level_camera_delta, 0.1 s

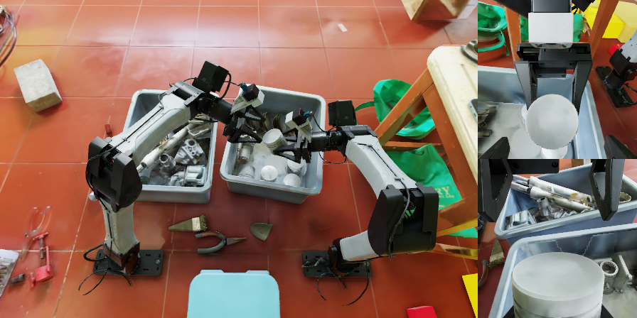R 121 700 422, -92 37 13, 20 16 97, 55. L 61 644 437, 89 39 -23, -19 -15 -97, 78. Camera 903, 1 88 47, 100 -1 0

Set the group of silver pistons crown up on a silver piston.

R498492499502499503460 L500500500500500500501
